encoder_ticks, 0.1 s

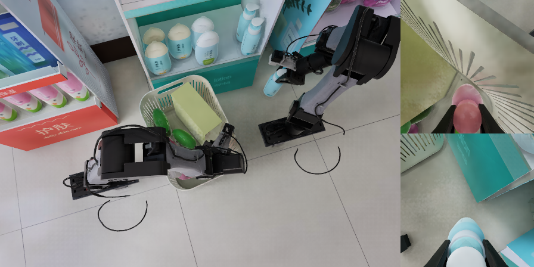R joints -38 94 33 -36 -31 -103, 202 -356 -8, 24 48 -84, 89 -45 0, 40. L joints -101 119 56 -7 -29 -55, 10 -77 -42, 42 -39 -82, -66 -75 1, 28. Camera -153 43 854, 25 -7 -97, -27 -96 0
1621,3113,2424,1642,1693,878,40,896,3405,2687,1973,1718,1417,28

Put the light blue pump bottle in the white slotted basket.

1636,3071,2422,1590,1691,857,27,898,3435,2693,1981,1707,1417,15
